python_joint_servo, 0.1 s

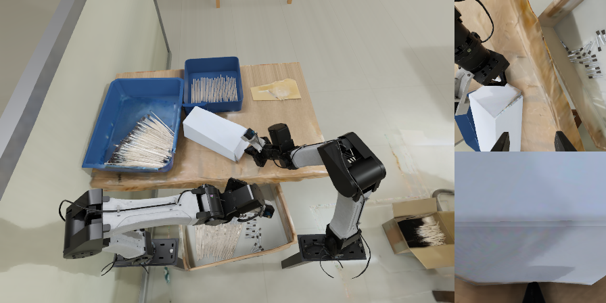R joints 25 110 47 20 -26 -22, 365 -52 20, 40 68 -62, 86 -52 -2, 0. L joints -77 85 59 -34 -30 48, 164 -14 136, 59 -30 -75, -67 33 -66, 39. Camera -102 25 861, 49 0 -87, -3 -100 -2
right.servo_j([0.444, 1.924, 0.823, 0.341, -0.460, -0.383])
right.gripper.move(0.000)
left.servo_j([-1.340, 1.479, 1.024, -0.595, -0.519, 0.836])
left.gripper.move(0.039)

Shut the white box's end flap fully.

right.servo_j([0.457, 1.925, 0.838, 0.375, -0.450, -0.358])
left.gripper.move(0.040)
